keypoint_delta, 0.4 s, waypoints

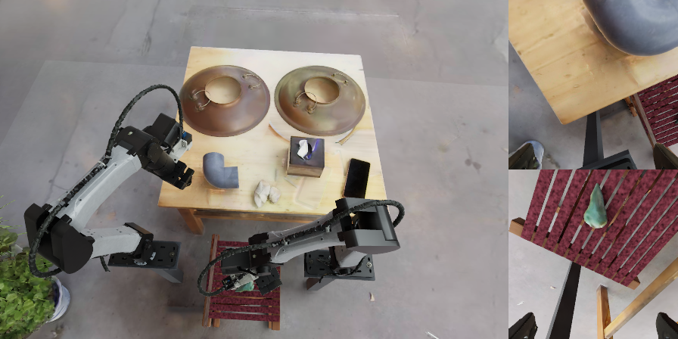R 29 937 157, 3 100 1, -45 1 89, 92. L -227 801 404, 10 98 17, 88 0 -48, 92. Camera 1437, 1 88 47, 100 -1 0

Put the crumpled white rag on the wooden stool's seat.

R560407540431509500571491529 L500500500504500498496500502
